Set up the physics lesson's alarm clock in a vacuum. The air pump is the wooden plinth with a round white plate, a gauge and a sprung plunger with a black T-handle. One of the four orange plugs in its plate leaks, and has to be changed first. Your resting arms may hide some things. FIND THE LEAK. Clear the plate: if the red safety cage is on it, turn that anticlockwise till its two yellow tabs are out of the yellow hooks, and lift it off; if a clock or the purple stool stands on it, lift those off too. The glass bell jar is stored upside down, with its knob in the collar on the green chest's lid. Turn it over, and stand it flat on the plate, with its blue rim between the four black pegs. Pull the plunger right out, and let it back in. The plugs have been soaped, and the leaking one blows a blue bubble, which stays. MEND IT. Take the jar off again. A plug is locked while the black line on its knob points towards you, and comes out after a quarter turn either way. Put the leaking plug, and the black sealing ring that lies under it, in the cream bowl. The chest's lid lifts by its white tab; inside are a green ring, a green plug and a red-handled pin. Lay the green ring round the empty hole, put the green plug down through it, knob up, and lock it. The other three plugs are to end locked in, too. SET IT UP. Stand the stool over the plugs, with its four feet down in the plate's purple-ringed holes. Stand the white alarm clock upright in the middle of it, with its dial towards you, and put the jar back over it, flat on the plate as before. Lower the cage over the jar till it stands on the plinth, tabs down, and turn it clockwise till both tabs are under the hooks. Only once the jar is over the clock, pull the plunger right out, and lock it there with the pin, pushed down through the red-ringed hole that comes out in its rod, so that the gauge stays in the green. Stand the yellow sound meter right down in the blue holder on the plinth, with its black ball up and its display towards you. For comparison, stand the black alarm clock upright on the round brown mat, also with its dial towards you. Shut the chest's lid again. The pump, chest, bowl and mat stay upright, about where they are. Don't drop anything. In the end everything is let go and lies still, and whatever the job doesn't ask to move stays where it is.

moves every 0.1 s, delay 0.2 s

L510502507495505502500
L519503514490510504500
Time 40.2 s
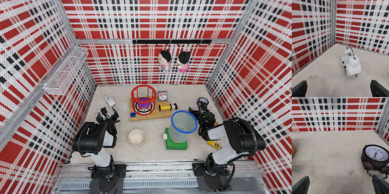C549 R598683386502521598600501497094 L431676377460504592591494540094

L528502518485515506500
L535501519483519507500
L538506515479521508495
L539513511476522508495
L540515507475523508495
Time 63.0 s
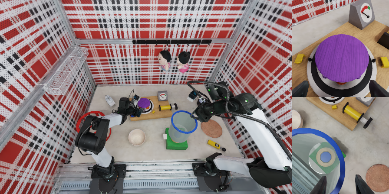C549 R568637341467587537574499568044 L491684391553550568579500438090

L501501499
hold
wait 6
L502507504
L504513507
L504512507
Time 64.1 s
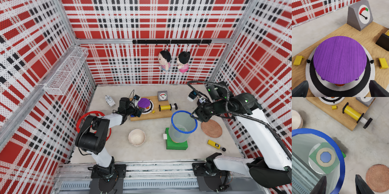C549 R568637341467587537574499568044 L492684391554550568578501437090

L504509509
L504502510
L503500510
L503500510
L502498511503498499500
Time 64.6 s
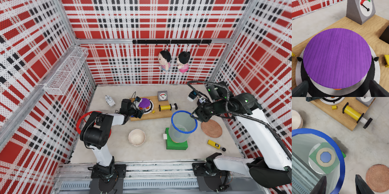C549 R568637341467587537574499568044 L494691391555552566577499436090

L502498512503498499500
L502498512502498500500
L502496512502498500500
L502497511
L500497509
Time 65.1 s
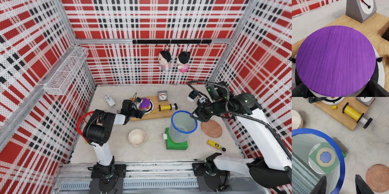C549 R568637341467587537574499568044 L495694393555551566577500436090

L499497507
L499497507
L499497507
L499497507
L498497505
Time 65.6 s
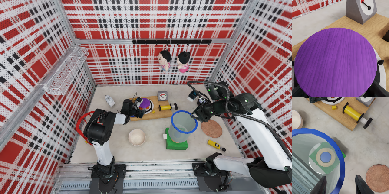C549 R568637341467587537574499568044 L496694394555550566577500436090

L499497503
L499498501
hold
hold
hold
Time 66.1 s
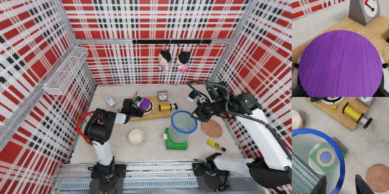C549 R568637341467587537574499568044 L495693395554550567578501437090

L500498500501500499473
L500498501501500499473
L500498501501500499486
L500498501501500500489
L500498501501500500489
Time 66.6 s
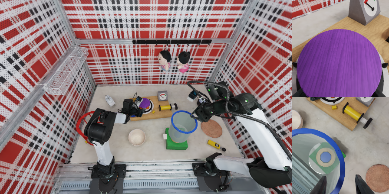C549 R568637341467587537574499568044 L495693395554551567578500437076

L500498501501500500489
L500494501
L500490501
L500482501
L500473501
L500464500
L499459500
L499470499
L499485497
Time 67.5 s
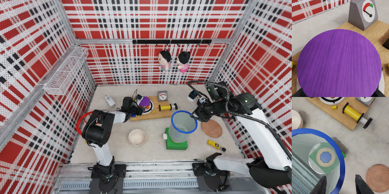C549 R568637341467587537574499568044 L495687396554550567578500437076

L499497496
L498500496
L499497497
L499496498
L499495499
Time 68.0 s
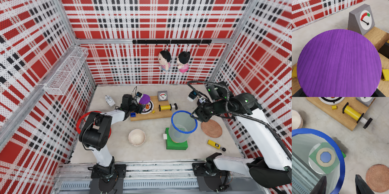C549 R568637341467587537574499568044 L495683396554550567578500437076

L500494500
L500495500
L500497500
hold
hold
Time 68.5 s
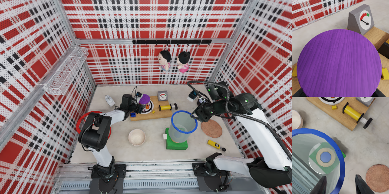C549 R568637341467587537574499568044 L495682395554551567578500437076

hold
L489491494497495498490
L478483488494490496490
L470478480492486494490
L464483474491483494490
L463495470488483495490
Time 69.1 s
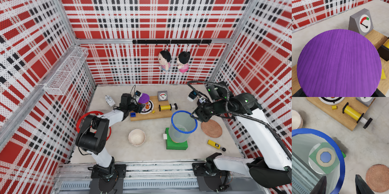C549 R568637341467587537574499568044 L493676394552549569580498441076

L463506468487481496490
L461511468487480496490
L463514471489481497490
L460523481492479498490
L457531491495477500490
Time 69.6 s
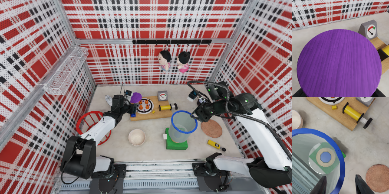C549 R568637341467587537574499568044 L480666383541549577590490459076

L464534496496481501490
L468534505499483502490
L471530513503485503490
L470534518505485504490
L476530515504488504490
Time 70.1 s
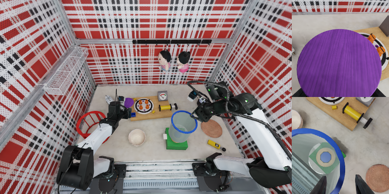C549 R568637341467587537574499568044 L468675379523553581597489480076

L478530512504490504490
L480525512505491503490
L479528510504492504490
L481528507503493504490
L485519505503494503490
